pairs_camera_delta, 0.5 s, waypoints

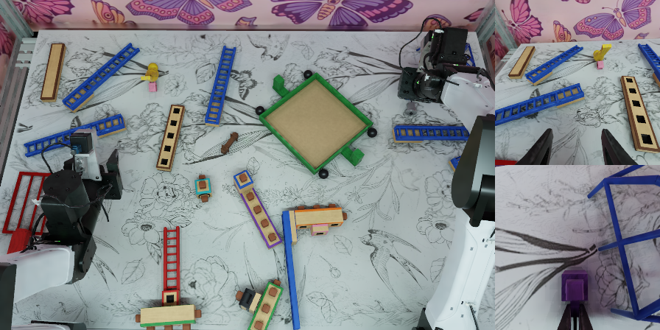R 382 -179 999, 7 -13 99, 99 16 -4, 7. L -286 -20 851, 0 -70 71, 100 3 3, 50. Camera 866, 0 -40 -92

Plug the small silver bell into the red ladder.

R: position x=-112 y=+65 z=-105 rotation rx=-20.9 ry=-23.1 rz=+17.8 grip=-7 | L: position x=+153 y=+49 z=-82 rotation rx=+15.3 ry=+12.6 rz=+33.8 grip=-4
